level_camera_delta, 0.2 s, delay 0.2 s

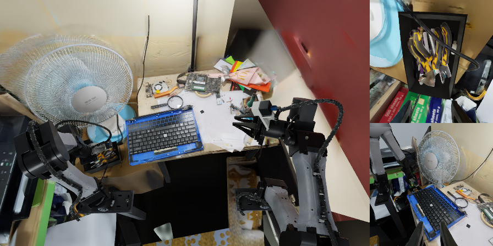R 152 595 318, -93 17 32, 33 1 94, 22. L -461 955 339, -7 98 19, 36 20 -91, 48. Camera 888, -2 88 47, 100 2 0

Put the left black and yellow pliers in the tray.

R500500500500500500501 L499497495498497501499
